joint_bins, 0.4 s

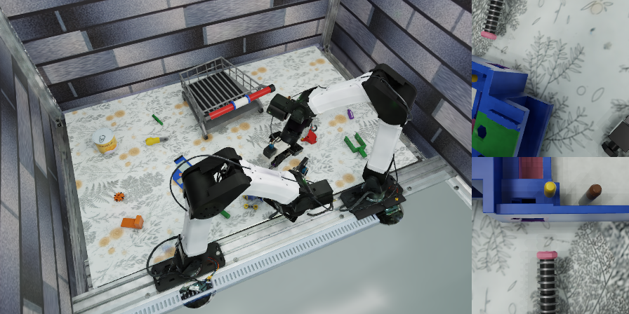R joints 35 98 55 -39 -27 -77, 210 -65 31, -16 45 -88, 92 39 3, 12. L joints -93 100 59 -46 -37 -38, 87 1 45, 60 -6 -80, -66 -59 -46, 93. Camera -344 303 955, 55 -22 -81, -38 -92 0

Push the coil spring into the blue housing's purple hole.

128 128 127 129 128 129 20 128 128 128 128 128 128 255
